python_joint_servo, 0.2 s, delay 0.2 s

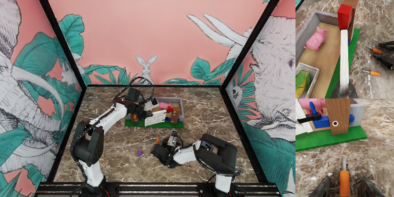R joints 63 109 43 -5 60 68, 274 -94 17, 84 -26 -48, -29 -96 1, 54. L joints -27 104 80 -32 33 40, 375 39 150, 20 -69 -70, -96 -28 0, 12. Camera -106 61 884, 64 0 -77, 1 -100 1
right.servo_j([1.101, 1.904, 0.755, -0.087, 1.050, 1.182])
right.gripper.move(0.054)
left.servo_j([-0.479, 1.815, 1.389, -0.563, 0.578, 0.702])
left.gripper.move(0.012)

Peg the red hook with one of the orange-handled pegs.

right.servo_j([1.091, 1.911, 0.741, -0.033, 1.040, 1.152])
right.gripper.move(0.055)
left.gripper.move(0.000)
